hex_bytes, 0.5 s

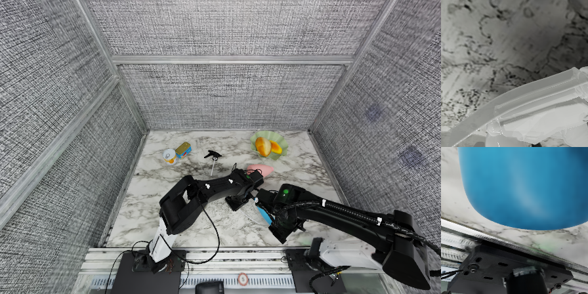R 265 690 146, 30 94 -13, 79 -17 59, 83. L 75 765 269, -2 100 -1, 81 3 59, 30. Camera 796, 0 77 64, 100 0 0

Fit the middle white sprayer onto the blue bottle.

8008008008008008001FA8727D5515569971A4DFEA
